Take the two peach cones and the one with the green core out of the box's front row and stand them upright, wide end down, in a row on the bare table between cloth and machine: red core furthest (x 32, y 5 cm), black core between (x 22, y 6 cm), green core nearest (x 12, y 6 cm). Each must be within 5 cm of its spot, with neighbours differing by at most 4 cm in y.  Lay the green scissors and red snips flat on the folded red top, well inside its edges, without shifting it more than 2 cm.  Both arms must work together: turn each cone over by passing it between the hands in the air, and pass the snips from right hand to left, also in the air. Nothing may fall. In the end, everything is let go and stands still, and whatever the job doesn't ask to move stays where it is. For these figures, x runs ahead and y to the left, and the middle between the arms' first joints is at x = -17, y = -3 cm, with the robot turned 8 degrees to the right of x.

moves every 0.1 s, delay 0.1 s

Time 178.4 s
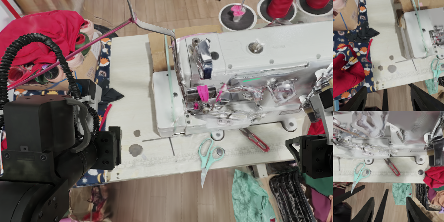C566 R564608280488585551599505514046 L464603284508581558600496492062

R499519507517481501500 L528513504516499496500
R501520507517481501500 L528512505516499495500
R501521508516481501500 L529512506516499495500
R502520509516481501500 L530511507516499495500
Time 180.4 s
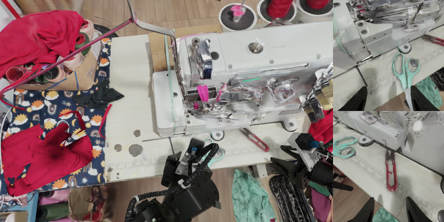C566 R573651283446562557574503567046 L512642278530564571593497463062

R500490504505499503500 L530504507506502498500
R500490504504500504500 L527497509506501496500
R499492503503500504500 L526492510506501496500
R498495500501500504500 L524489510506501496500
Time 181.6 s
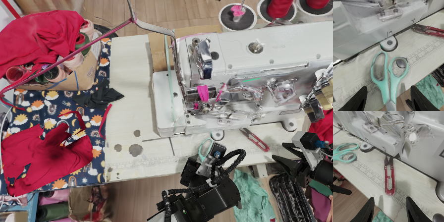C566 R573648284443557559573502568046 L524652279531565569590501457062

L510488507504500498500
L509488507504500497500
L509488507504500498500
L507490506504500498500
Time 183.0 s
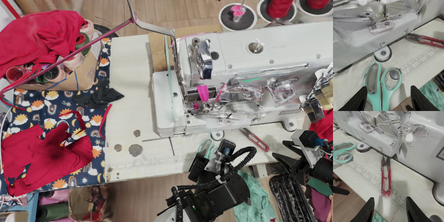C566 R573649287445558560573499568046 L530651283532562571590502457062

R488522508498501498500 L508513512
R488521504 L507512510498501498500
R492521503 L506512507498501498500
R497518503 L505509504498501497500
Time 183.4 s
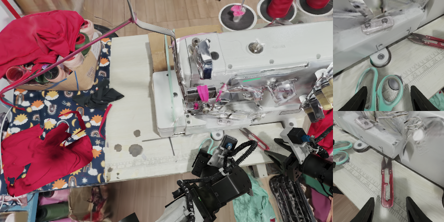C566 R570653289445559559573499568046 L532656286531563571591503458062

R497517503 L504509503498501497500
R494516500498500499500 L501510502
R493515499 L500510501498501499500
R493514498 L499511501
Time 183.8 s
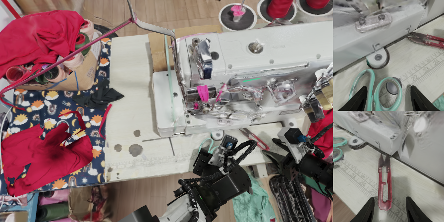C566 R571656290446559560573499568046 L533658287532562571591502458062

R492515497497500500500 L497513500497501501500
R492514497 L496514499496501501500
R493512498 L495514498496501501500
R493511497498499500460 L495513497496501501460
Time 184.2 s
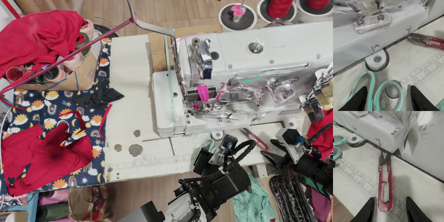C566 R570658290445559559573500568046 L534659288533561572591502458062

R493511497497499500460 L495513496495501502460
R493511496497499499475 L493515495494501503460
R494511496497500499480 L493514495494500502460
R494511496497499499480 L493514495494501502460
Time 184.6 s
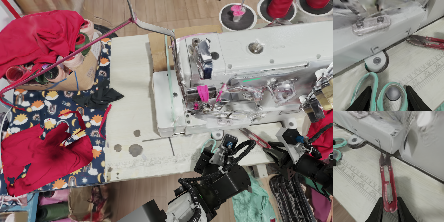C566 R570658290445558560573500568022 L534658288533560573591501458050

R494511495496500499480 L493514495495500502490
R495511495496500499490 L493513495495500503490
R496510494496500499490 L493513495495500503490
R497510494495500498490 L493513495495500503490
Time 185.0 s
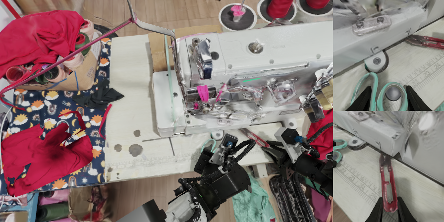C566 R569658291444557561573499568022 L534658288533560573591501458050

R497510493495500498490 L493513495495500503490
R497510493495500498490 L493513495496500503490
R498510493495500498490 L493513495496500503490
R498510493495500498490 L493513495496500503490
R498510493495500498490 L493513495496500503490
R498510493495500498490 L493512495496500503490
R498510493495500498490 L493512495496500503490
R498510493495500498490 L493512495496500503490
R498510493495500498490 L493512495496500503490
R498510493495500498490 L493512495496500503490
R498501491495499499490 L490496494496499503490
R498491490496499499490 L487478492497498504490
R499487488496499500490 L479466490498496503490
R500483488497499500490 L474456490501494500490
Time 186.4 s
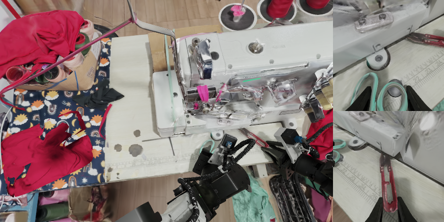C566 R569658290444557560573500569021 L532658287531564570591502458050

R502481491 L478453493504494497490
R503476494502499500490 L468464494505492497490
R505471497505499499490 L458477494505490499490
R506466499507499499490 L449484495505488501490
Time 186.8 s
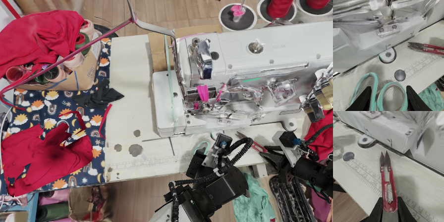C566 R567657286442560555571505570021 L526649283530565570592501460050

R506468501507499499490 L461483499506489500490
R497470501507497500490 L463479502507489498490
R488472500508495500490 L461479503507489498490
R480471499509493501490 L452480502507488498490
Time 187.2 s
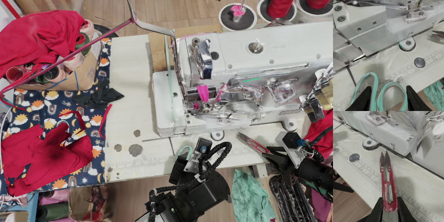C566 R567654285441560555570504571021 L513649281523566571594503467050

R483474499508494501490 L464481503507490498490
R477476497507493503490 L464482504507490499490
R473477495507492504490 L462484505506490499490
R468475494508491504490 L453484504506489499490
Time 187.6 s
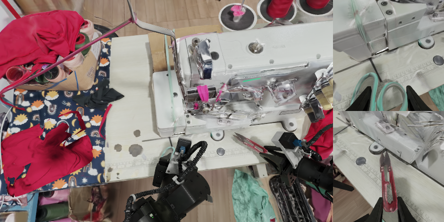C566 R563651285439560553566501575021 L501647280517566573597503476050

R467473495509491504490 L452483505506489499490
R469473496509492504490 L454483506506490499490
R470474496508492505490 L456485507506491500490
R476476497507494505490 L468488504505494501490
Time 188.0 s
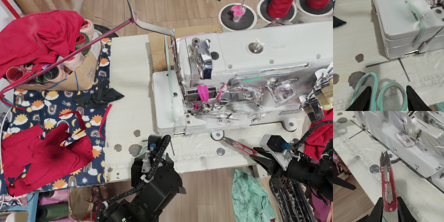C566 R554648283435559548558498581021 L485645282506564576600501491050

R476477497507495506490 L469488504505495501490
R474476497507494506490 L467488506505494501490
R471475496507493506490 L458487509506492500490
R477476499507495506490 L469487507506495501490
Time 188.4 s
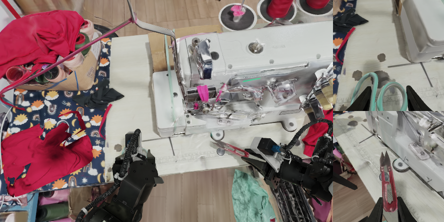C566 R547647281431557544552496585021 L473644284498564576600500503050

R477476498507495506490 L471487507506497501490
R475476498507495506490 L470486509505497501490
R472475498507493506490 L462485511506495501490
R478476501508495505490 L473485510506497502490
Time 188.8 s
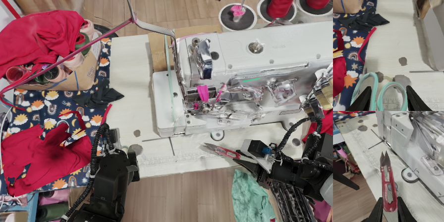C566 R540644280428556540545495589021 L460644285489565575599500514050

R479476502508496505490 L476482512507499502490
R477476501508495505490 L473480515508498503490
R473475500509493505490 L463478518509495503490
R479476502508495505490 L471475519511497504490
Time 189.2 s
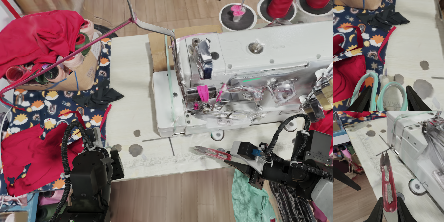C566 R534642279425555536539493592021 L448646285483568571597500523050

R479477502508495506490 L472468524513499504490
R477476501508494506490 L468463528514498505490
R473475500509492506490 L459460531515495506490
R478475501508494506490 L468461530515498507490
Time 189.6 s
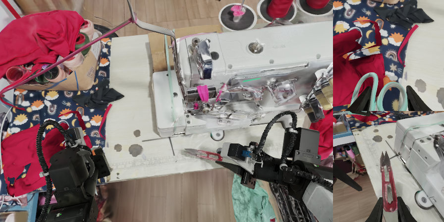C566 R527640278422555531533492594021 L438648285478571567595499532050

R478475501508494506490 L467463528514498507490
R476475501508493506490 L462463528514496508490
R473474500509491506490 L454463528513494508490
R478475502508493505490 L462463527513496509490
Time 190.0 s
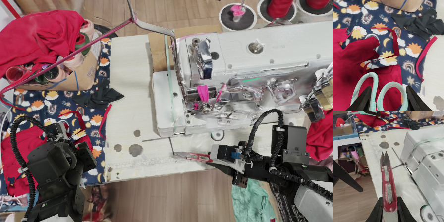C566 R520639277420554526525491596021 L427647288473571565592498540050

R479474503509493506490 L462462527513496509490
R478472505509492506490 L459462528513496510490
R475469506510491506490 L451462528512494510490
R479469508510493506490 L459463526512495510490
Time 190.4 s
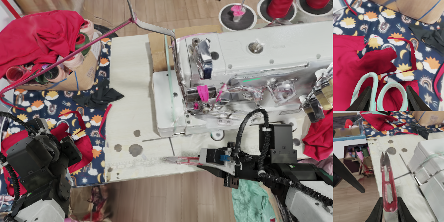C566 R514638274417553519517491598021 L416647291467570563588498548050

R479469511510493506490 L459462527513496511490
R479470511509492506490 L457463528514497512490
R477469512509491506490 L451463529514496513490
R481471511508493506490 L457462528513498514490
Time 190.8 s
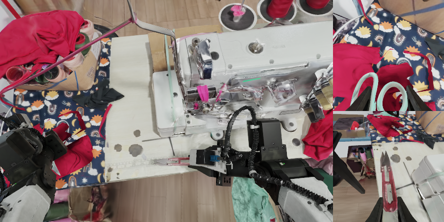C566 R508635275416552514509488599021 L405646294462569562584497555050

R485473510508494506490 L469470522511500512490
R488475510507495506490 L478478517510501511490
R489475510507496506490 L483485512508501509490
R489475509507496506490 L485486511507501509490
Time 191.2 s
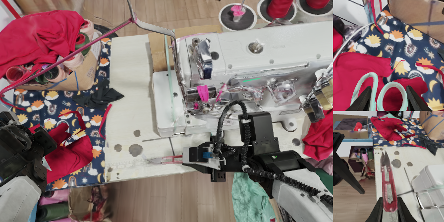C566 R504634276415551510504487599021 L397647296459567562582497558050

R490475507507496506490 L487485510506501509490
R491476508507497506490 L488485510506501509490
R492476508506497506490 L489485509506502509490
R492476508506497506490 L489486509506501508490
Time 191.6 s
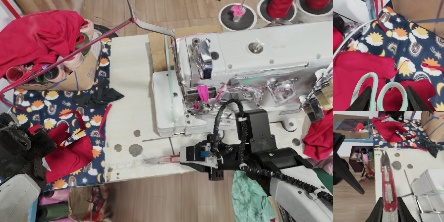C566 R503633276415551509502487599021 L395650296459568561581497558050

R492476508506497506490 L490486508506501508490
R492477507506497506490 L491487508505502508490
R493477506506497506490 L491485508505502508490
R493477506506497506490 L492484508506502508490
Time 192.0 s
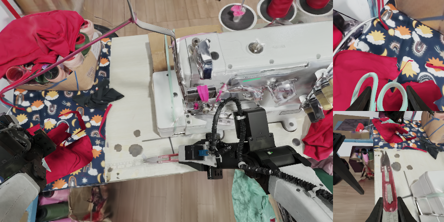C566 R502633276415551508501486599021 L394652296459568560581497559050

R494477507506497506490 L493481509506502508490
R494478506506498506490 L493480509506502509490
R495481504505498505490 L494481509506502508490
R496487501503498504490 L494481509506502508490
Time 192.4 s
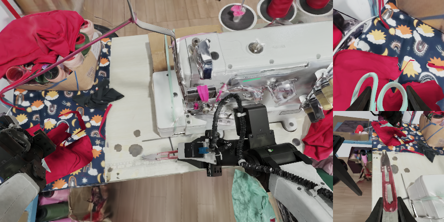C566 R501630278413549509501484599021 L394652296459568561581497558050

R497490501503499503490 L495482508505501507490
R499492501503499502490 L496485506504501506490
R500495500 L498488504503501504490
R500497500 L498491502502500503490
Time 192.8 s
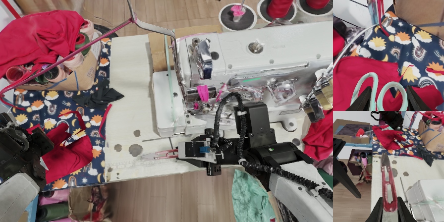C566 R501628278412547508500483598021 L393650298456564563582499557050

R500498501 L499493501
L500494501
L499496500
hold
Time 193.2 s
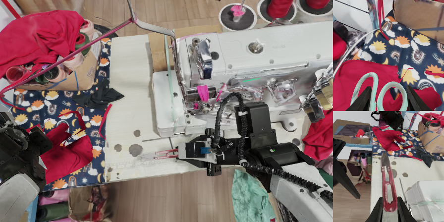C566 R500627278412546508500482598021 L392648298455562564582500557050

hold
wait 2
L499507500501499501490
L498512502
L499519500
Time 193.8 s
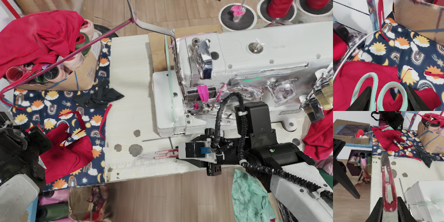C566 R500627278412546508500481598021 L392648298455561565582500557050

L500526499499500499490
L501524498498500498490
L501517499
L500510501499500499514
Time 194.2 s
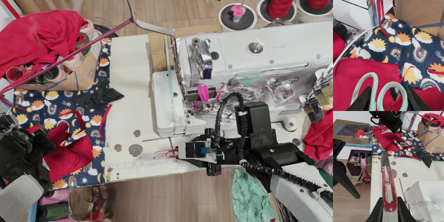C566 R500627278412546508500481598021 L392651298455561565582500557050

L500510500499500499511
L500511499498500498510
L501512499498500498500
L502512499498500498500
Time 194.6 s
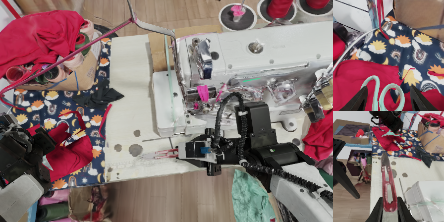C566 R500627278412546508500481598021 L392651298454560566582500557061

L501508499
L503499498498501498500
L505491498497502498500
L510473500498507499500
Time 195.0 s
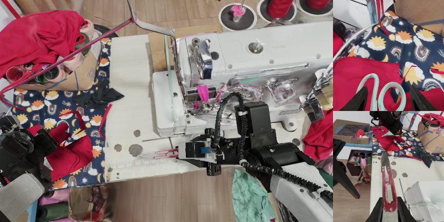C566 R500627278412546508500481598021 L392654298455562564582500557061

L513453503500511502500
L522450504503519504500
L532461502503525504500
L542481495500529502500
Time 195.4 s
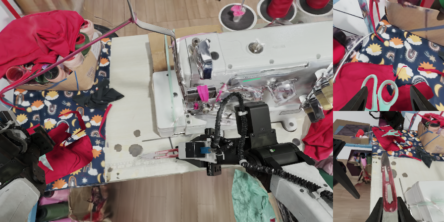C566 R500627278412546508500481598021 L396643298459560569587503549061

L546492489498530500500
L549495486497531500500
L550493487498532501500
L551491488499532501484
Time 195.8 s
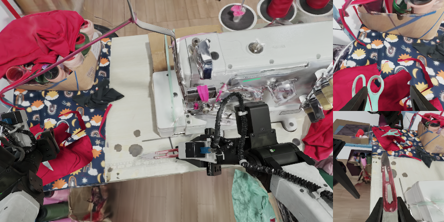C566 R500627278412546508500481598021 L405639296476559577597506525061

L552492486499532501484
L552493485499532500492
L552493484499532500500
L553493484499532500500
